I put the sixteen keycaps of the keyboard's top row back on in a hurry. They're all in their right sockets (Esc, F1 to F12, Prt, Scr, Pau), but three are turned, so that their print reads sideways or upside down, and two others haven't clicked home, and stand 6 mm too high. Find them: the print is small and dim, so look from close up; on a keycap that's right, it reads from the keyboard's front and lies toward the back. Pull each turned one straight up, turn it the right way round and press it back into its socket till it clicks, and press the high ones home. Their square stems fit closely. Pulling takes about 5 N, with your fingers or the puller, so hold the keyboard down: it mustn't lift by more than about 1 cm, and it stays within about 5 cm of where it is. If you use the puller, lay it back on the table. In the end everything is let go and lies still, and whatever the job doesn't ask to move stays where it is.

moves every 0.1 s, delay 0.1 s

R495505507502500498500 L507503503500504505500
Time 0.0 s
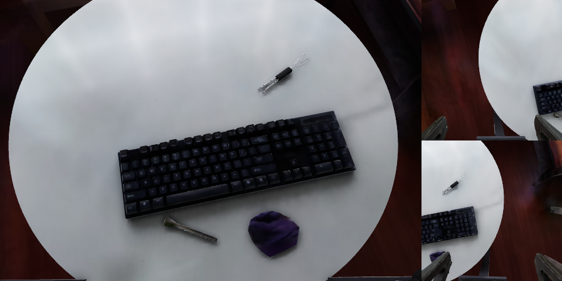C567 R586561307499589546600500501094 L410564308500591541600500501094

R489510514504500496500 L515506505499509509500
R474529515502498497460 L535519506497517511460
R463542512500498498460 L549528504496521511460
R459551510499499500460 L557536502495524511460
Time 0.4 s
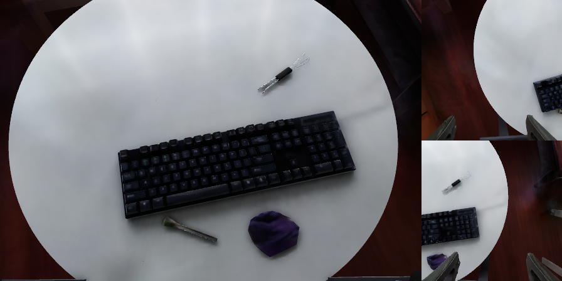C567 R579569310499590544600498507065 L419568309499593538599506488065

R459553511500500501460 L557536502497524510460
R462553513501501501460 L555536504498524509460
R461552514502501501480 L555538506497524509480
R462554514501500502500 L555542507496524508500
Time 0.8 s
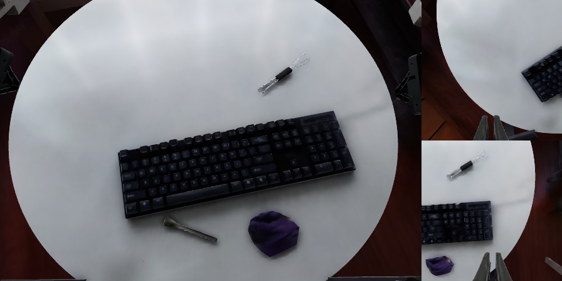C567 R565590309496593537599498514005 L440581308501595531589513457006

R462558514499500502500 L556545507496526508500
R467561510496500501500 L555546505496527507500
R470560506495499500500 L555545504496528506500
R479549504496500500500 L554547503496529506500
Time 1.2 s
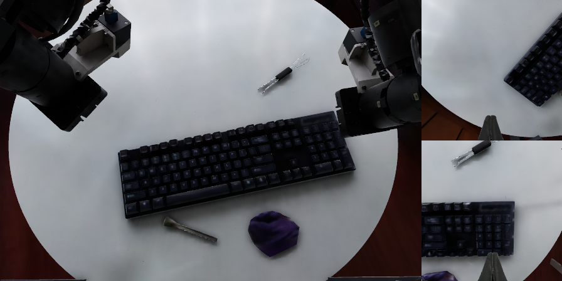C567 R553611310495595530598500518002 L459596308501597523572515433002

R486540503496500500500 L553549501495529506500
R492527502498500500500 L549550499494530505500
R495519501498500499500 L544549498493531505500
R497511498 L534541499494529504500
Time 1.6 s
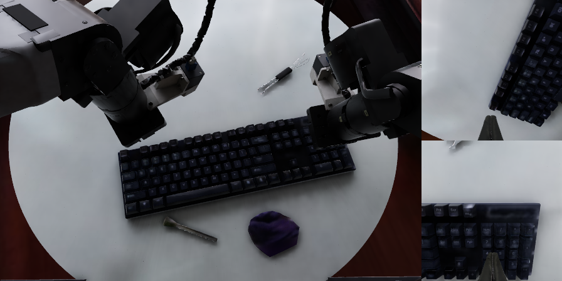C567 R549623310495597525598500520002 L474612308499599516548514413002

R498506498 L528532500495527503500
R500504497 L519519501497520500500
R500504496 L514511501498514499500
R500504496 L509505499498509499500
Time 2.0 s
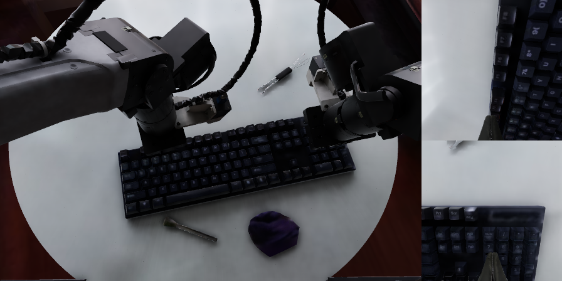C567 R548624311495597525598500520002 L481623308498599510526511404002

R501505496 L506503498498506499500
R501504496 L505502497498504500500
R502504496 L505501497498503499500
R501502498 L504501497498502499500
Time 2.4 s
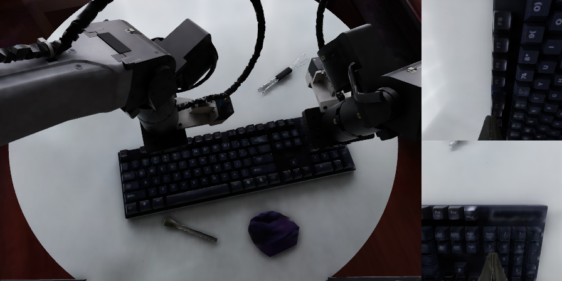C567 R548625310495597524598500520002 L482624308498599510522511403002

R501501498 L504501497498502499500
L503501498
L502500498
hold
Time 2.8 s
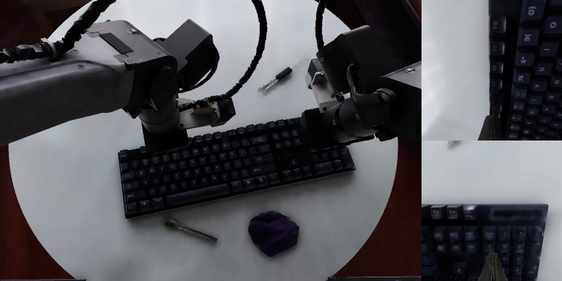C567 R548625310496597524598499520002 L483624308499600509521509403002

hold
hold
hold
hold
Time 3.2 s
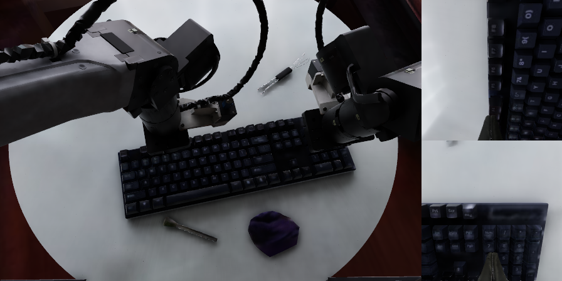C567 R548626309496597524598499520002 L483624307500600509520509402002

hold
R498505499 L501503499499500501500
R496510497 L503506497498500502500
R497512498 L502509497498500503500
R498511501 L500511496497500503500
R499509504 L497510497498499503500
R499508503501501501500 L497509498498499502500
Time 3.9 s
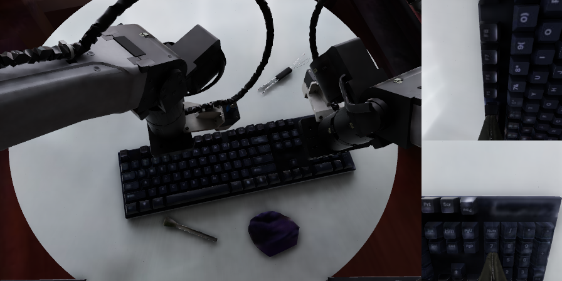C567 R548629307497598521598499520002 L484627307498600507519507402002

R500509500500501500500 L497508498498499502500
R501511498499501500500 L496509498498499503500
R501511498 L497509498498499503500
R501511498 L495511497497499503500
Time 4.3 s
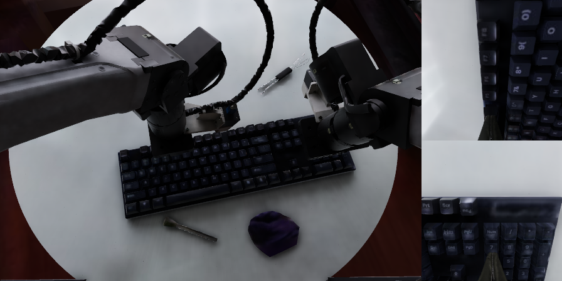C567 R548629307497598522598499520002 L484628307497600506519507402002

R501511498 L494513495497498503500
R501511498 L493516494497499504500
R501511498 L492518493496499504500
R501511498 L492518493496499504500
R501511498 L492517493496499504500
R501511498 L492517493496499504500
R501511498 L492516493496499504500
R501511498 L492517493496498504500
R501511498 L492517493496499504500
R501511498 L492516493496499504500
R501511498 L492516493496498504500
R501511498 L492518493496499504500
R501511498 L492519493496499504500
R501511498 L492521493496499504500
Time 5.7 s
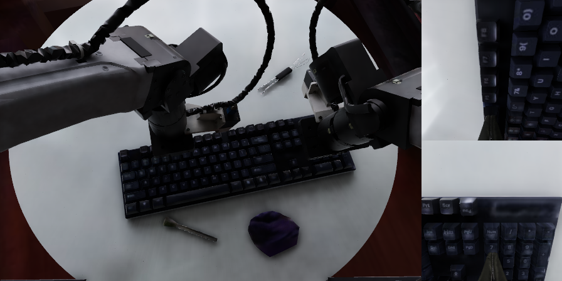C567 R548629307497598522598499520002 L484628307497600505519506402002

R501511498 L492519493497499504500
R501511498 L492519493496498504500
R501511498 L491519492496498504500
R501511498 L491519493496499504500
R501511498 L491519493496499504500
R501511498 L491519493496498504500
R501511498 L491519493496498504500
R501511498 L491519492496499504500
R501511498 L491519493496499504500
R500501503501501501500 L491504492496498504500
R498490507503501502500 L492489491496498504500
R498483506503501502500 L493481492497498504500
R498475506503501501500 L494475493498499503500
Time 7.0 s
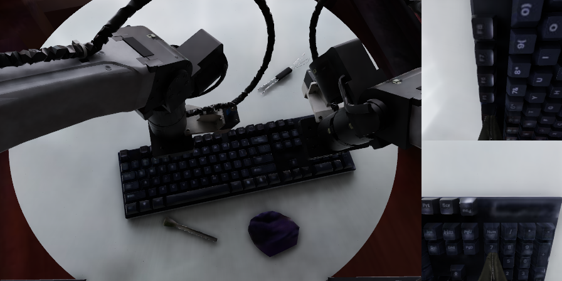C567 R548629307497598521598499520002 L484628306495600504518504402002

R489474505499508504500 L490482500502499499500
R480475503495516507500 L484488506506498496500
R462480507492528510500 L476497504506498496500
R449488509488537512500 L472505501505499496500
